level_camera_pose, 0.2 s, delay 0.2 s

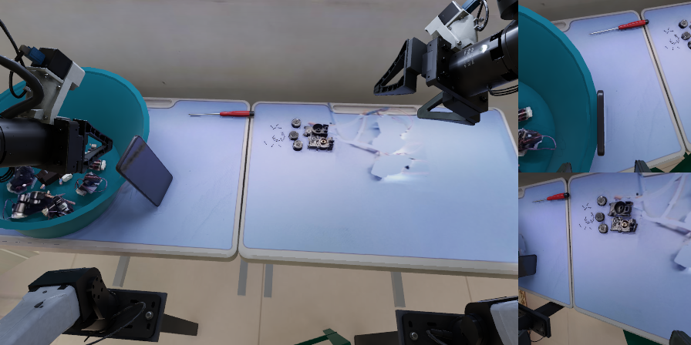R 201 374 319, -48 84 27, 86 51 -7, 92. L -261 389 266, 28 80 53, 95 -13 -30, 44. Camera 618, -3 88 48, 100 4 0
R550594330452584527586551493092 L435597317528580553595487470044

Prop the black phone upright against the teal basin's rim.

done
